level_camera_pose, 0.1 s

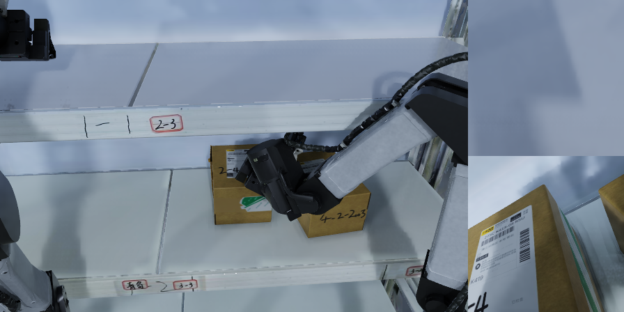R 70 456 684, -11 35 93, 87 48 -8, 93. L -348 162 600, -6 55 83, 100 1 7, 93. Camera 573, 0 51 86, 100 0 0
R517614421489535593587548492093 L413540400494555583600501507093

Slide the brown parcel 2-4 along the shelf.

R514617421482535592584554495093
